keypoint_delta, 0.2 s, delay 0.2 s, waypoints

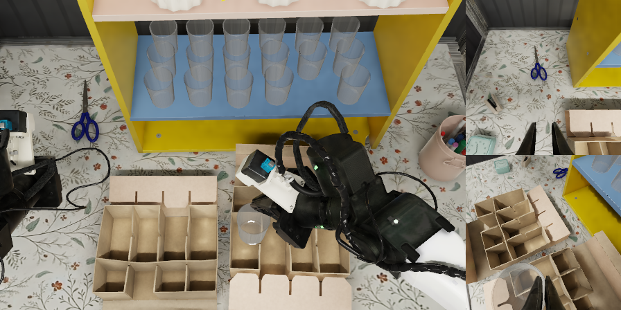R 42 661 254, -68 67 30, 42 2 91, 4. L -307 665 328, 0 63 78, 100 0 0, 15. Camera 869, 0 89 46, 100 0 0

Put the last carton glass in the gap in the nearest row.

R528466521538500569547500552 L501500500494500501503499500
